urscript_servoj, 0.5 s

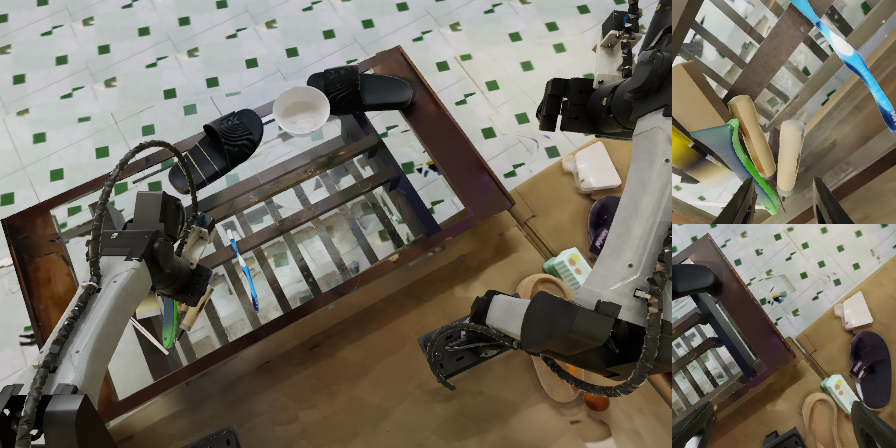R joints -43 76 97 -83 -6 -11, 211 -455 320, 41 -24 -88, -51 -86 -1, 93. L joints -23 97 65 -55 1 21, 278 159 74, 4 -3 -100, -70 -72 -1, 40. Camera 11 -1 860, 32 -14 -94, -40 -92 0
servoj([-0.7526, 1.3192, 1.6895, -1.4554, -0.1100, -0.1878]) # right
rq_move(0) # right
servoj([-0.4010, 1.6917, 1.1327, -0.9608, 0.0141, 0.3647]) # left
rq_move(146) # left

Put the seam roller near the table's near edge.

servoj([-1.0535, 1.3647, 1.7142, -1.4538, -0.1085, -0.1858]) # right
servoj([-0.4400, 1.7507, 1.1143, -0.9401, -0.0011, 0.4581]) # left
rq_move(148) # left
